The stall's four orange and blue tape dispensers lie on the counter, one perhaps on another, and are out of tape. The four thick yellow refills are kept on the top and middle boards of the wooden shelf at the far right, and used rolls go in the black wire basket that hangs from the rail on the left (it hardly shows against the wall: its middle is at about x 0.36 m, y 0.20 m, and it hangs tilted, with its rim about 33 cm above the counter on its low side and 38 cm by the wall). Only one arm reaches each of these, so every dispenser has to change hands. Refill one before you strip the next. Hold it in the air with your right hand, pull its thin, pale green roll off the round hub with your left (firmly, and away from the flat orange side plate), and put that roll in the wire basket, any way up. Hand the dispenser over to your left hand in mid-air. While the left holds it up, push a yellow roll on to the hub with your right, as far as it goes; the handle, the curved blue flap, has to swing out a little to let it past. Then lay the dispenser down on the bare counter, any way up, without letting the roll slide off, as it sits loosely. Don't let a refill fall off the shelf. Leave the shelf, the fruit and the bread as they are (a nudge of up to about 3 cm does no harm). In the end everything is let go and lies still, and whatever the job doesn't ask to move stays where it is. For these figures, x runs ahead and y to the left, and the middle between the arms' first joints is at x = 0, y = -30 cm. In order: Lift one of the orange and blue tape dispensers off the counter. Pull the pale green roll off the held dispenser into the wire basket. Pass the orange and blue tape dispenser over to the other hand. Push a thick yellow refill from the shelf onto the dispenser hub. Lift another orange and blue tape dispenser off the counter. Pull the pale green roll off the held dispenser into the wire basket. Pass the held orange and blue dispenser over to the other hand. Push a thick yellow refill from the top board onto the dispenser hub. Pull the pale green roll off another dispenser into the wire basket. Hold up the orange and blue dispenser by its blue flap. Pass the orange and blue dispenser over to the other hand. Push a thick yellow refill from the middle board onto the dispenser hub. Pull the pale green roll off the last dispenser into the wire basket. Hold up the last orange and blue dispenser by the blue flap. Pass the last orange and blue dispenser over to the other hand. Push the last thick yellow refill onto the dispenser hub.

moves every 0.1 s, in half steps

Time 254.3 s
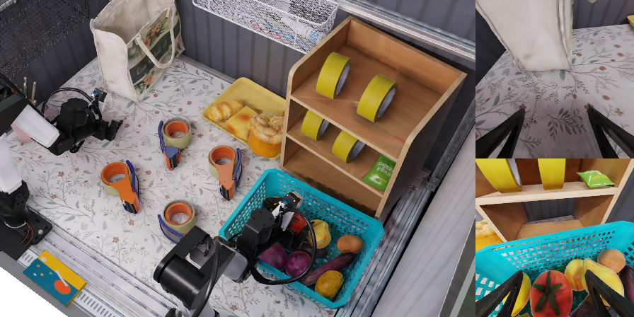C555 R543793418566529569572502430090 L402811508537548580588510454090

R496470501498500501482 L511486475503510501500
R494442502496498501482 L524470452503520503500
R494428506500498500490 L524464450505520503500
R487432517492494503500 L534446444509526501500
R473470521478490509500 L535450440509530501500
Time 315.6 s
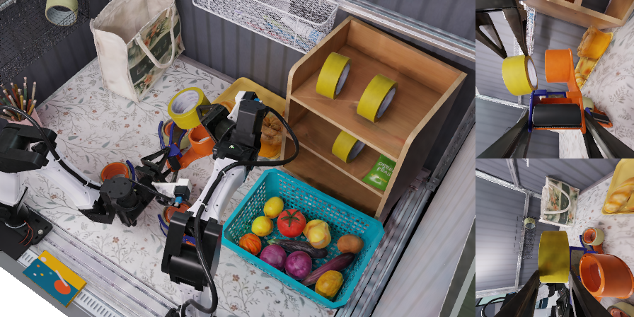C555 R477746461442528576541591498042 L459775444556497583523596487061

R501510485478512497490
R499514479471516495490
R498512473468516494490
R498518469468518492489
R502528468468516492500 L502494499
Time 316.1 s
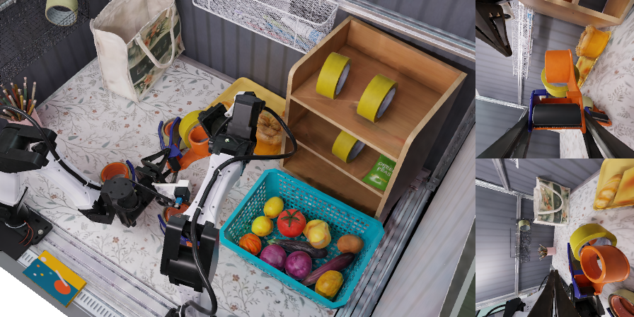C555 R477745459447538576543589485000 L459776444556498583522597488061

R503536470470516491500 L500492500
R500500500500500500500 L502494499
R500500500500500500500 L502494499
L502496499
R499504498
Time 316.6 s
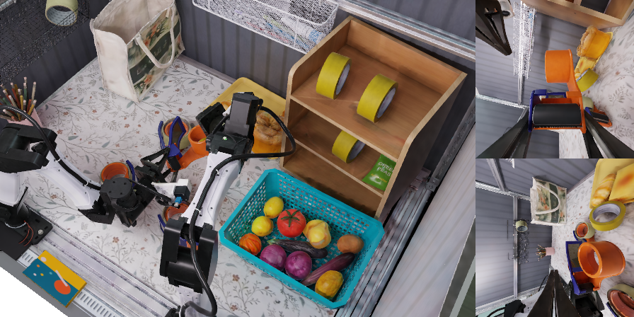C555 R477745458449541575544588482000 L459775444556498583523596487061

R501510497
R501512497
R501512497
R499512498
R502524506494502494540 L473502502499500504490
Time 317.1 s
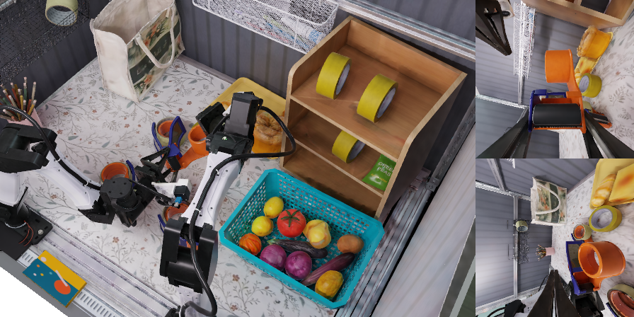C555 R477745458449541575544588482007 L459775444556498583523596487061

R504538513489506487540 L446506503498502507490
R509554522484508478540 L418512506497504511490
R511568528479510473525 L404514504496506512490
R513572527479510473518 L418516502496506512490
R517578526475510470505 L421522503496506512490
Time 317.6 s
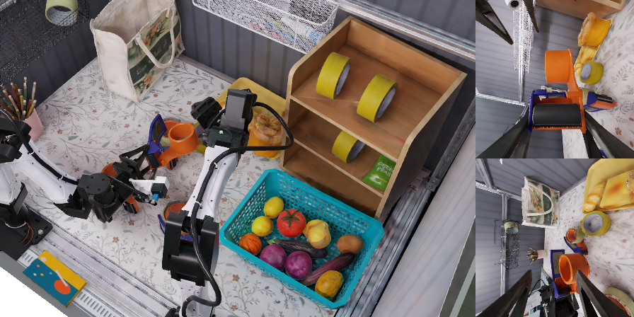C555 R477751462455550574553581477064 L444775445557501582519597486061

R518576523474510466500 L417526504496506514490
R516570524477510468500 L420528505496506514490
R518574522475510464500 L419518516496504508490
R519578519473508463500 L420510526496502501490
R518570517476508466500 L430512525
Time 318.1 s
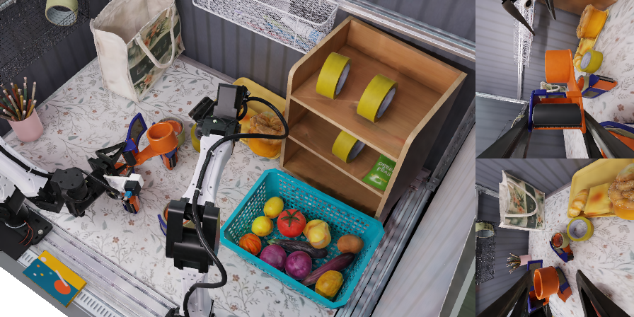C555 R478760467468564570567567469064 L429774447561503579517597483061

R521576518473506463479 L443504531497498497490
R521582518472506459479 L451496537498496494490
R522584522468504454489 L465506528
R521590520465502451500 L478512516
R525592517465500451500 L493520504500500506490
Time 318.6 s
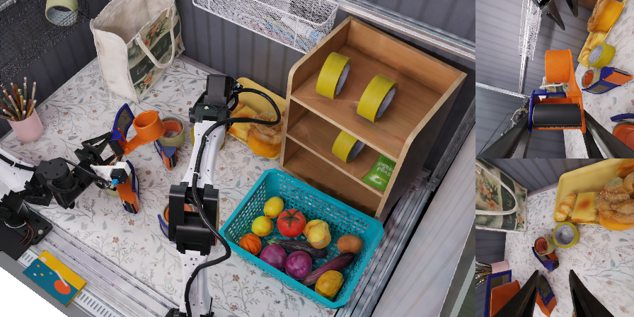C555 R480770474484577562581546464043 L422771452559500581524595482061

R525592513464500449500 L492522503500500506490
R527594510462498449500 L493522504500500506490
R527592510460496450500 L493522504500500506490
R528592510462496454500 L493518504
R528590501463496459500 L496512501
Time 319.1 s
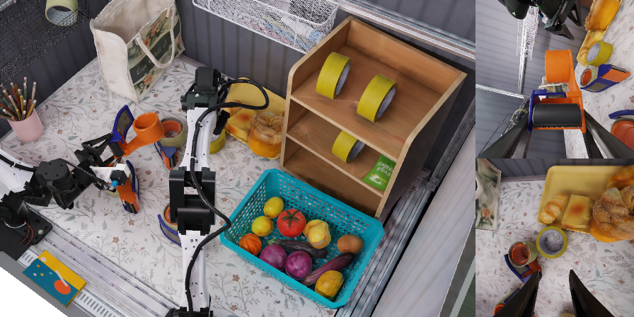C555 R482783481502587550591519464043 L421773452559501581522596482061

R527582493467498464500 L498506501
R523564488472498473500 L500504500
R521552487479500480500
R520548489482502485500
R518548490484504489500
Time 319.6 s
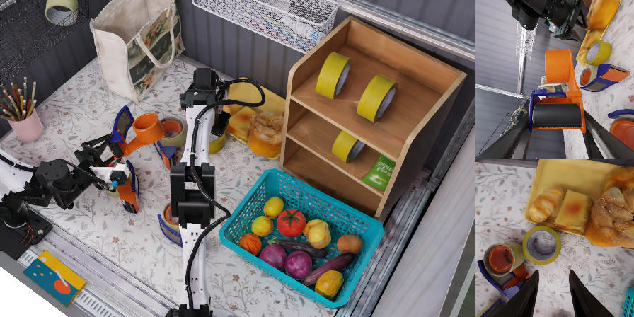C555 R485790482510589544594507465043 L421773452559501580522596482061

R518550490484504489500
R518550490486504490500
R520548489486504490500
R520548491487506492500
R518550492487506492500
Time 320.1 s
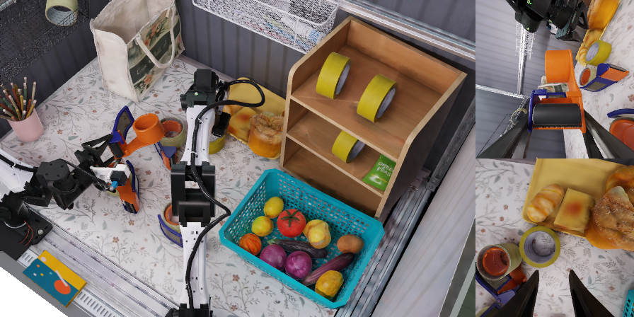C555 R485793483511590542594505466043 L421773452559502581522596482061

R516548491487506492500
R514540491489506491500
R516532491491506492500
R516532491491506492500
R516532491489506493500
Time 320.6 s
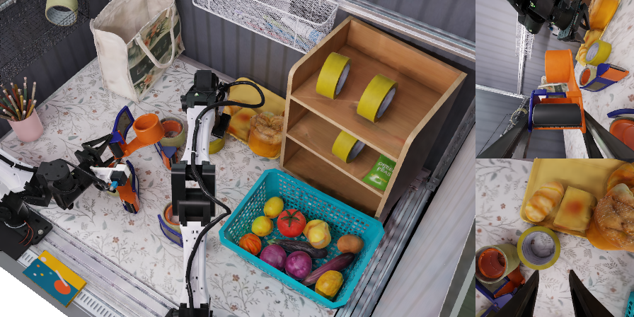C555 R485794483511590542594504466043 L421773452559502581522596482061

R513534489489504493500
R511532488489504493500
R507522489492504494500
R505514490493502498500
R503510491
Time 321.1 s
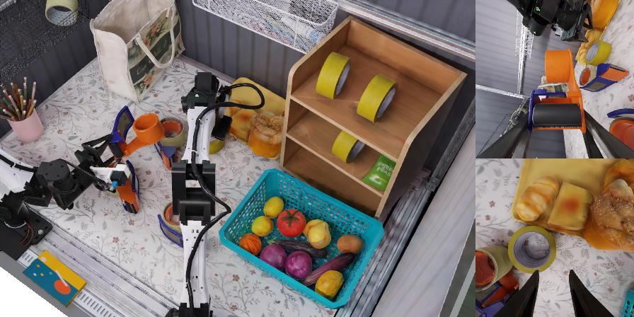C555 R487797482515591539593500464043 L421773452559502581522596482061

R501508491
R498504494
hold
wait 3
R500522519504500501500
R503542535506500500500
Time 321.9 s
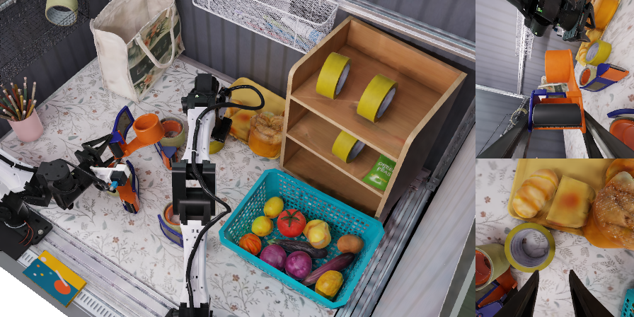C555 R487799482515592537593499464043 L421773452559502581522596482061

R503548541509500501500
R506552544509500501500
R510540543511500501500
R513526544513500500500
R512512536513500500500
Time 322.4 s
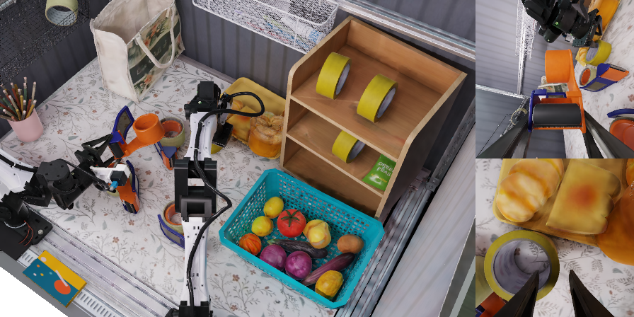C555 R488811486515592537593499464043 L421773452559502581522596482061

R511506532513498500500
R509500533513498500500
R508502531511498501500
R506508525507498502500
R502504518504498501500
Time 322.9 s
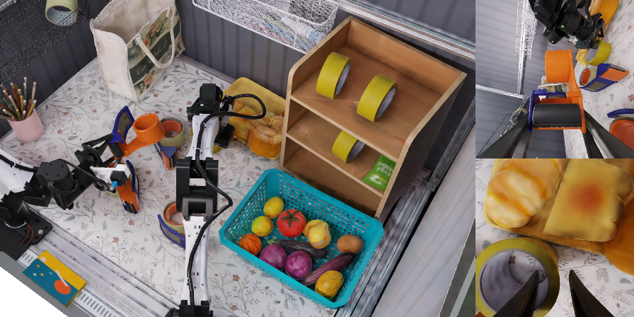C555 R489814488516591538593499463043 L421773452559502581521596482061

R496492514504496501500
R493488504
R491490503501496502500
R492490503
R494488502
R497490503
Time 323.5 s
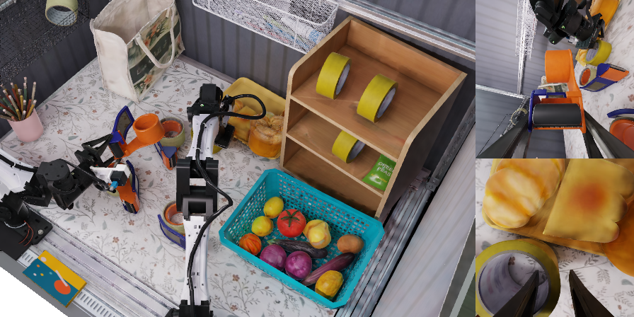C555 R489814488516591538593499463043 L421773452559502581521596482061

R495490504
R495490504
R495490504
R497490505
R497492505
R497496505
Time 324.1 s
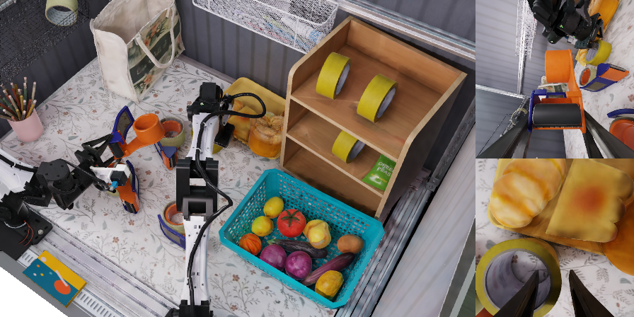C555 R488813489514591538593500464043 L421773452559502581521596482061

hold
hold
hold
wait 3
R501500502502500499460
R501500502502500499460
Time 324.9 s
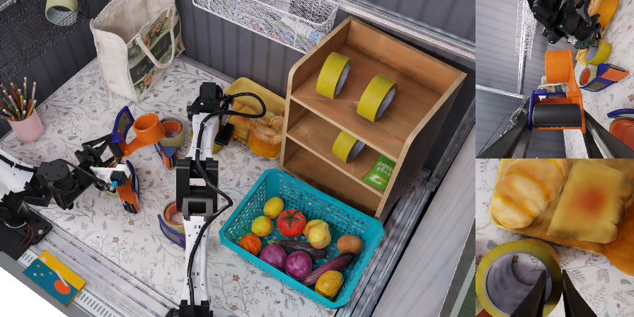C555 R488813489514591539594500465019 L421773452559502581521596482061

R503500501502500499478
R502502499499502498485
R502502499499502498486
R502502499500502500486
R504502499
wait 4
R501476497
R501452496499500498490
R500428481502490487490
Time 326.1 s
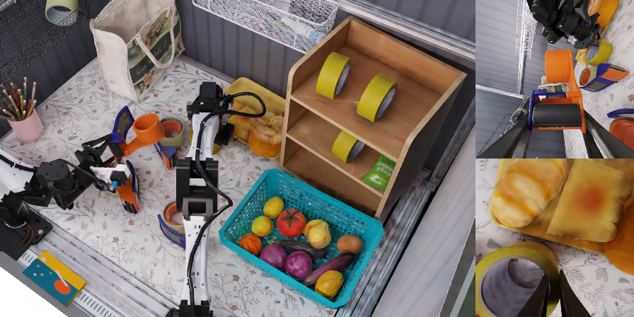C555 R489812488515592538594499465014 L421773452559502580521596482061

R501408470504482475490
R500402456508472466490
R496378457514466460490
R497372465519464456490
R501370478523464455490
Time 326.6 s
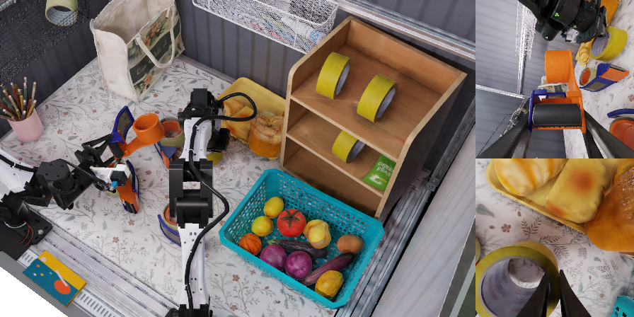C555 R489808477524591534596483479014 L421773452559502580521596482061

R504378480522464453490
R508388479520466451490
R508394480517468450490
R508394485517468450490
R510396491517468450490
